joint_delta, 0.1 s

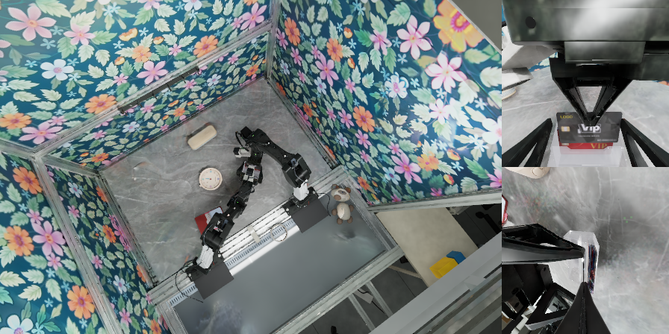R joints 11 108 85 -76 -18 -33, 297 -196 97, -22 26 -94, 63 -70 -34, 1. L joints -63 126 61 55 -15 -2, 289 -180 91, 66 -73 -18, -75 -66 -2, 95. Camera 51 -19 1388, 18 -12 -98, -54 -84 0

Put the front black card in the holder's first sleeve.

R497496508492505499499 L487443418543487497501
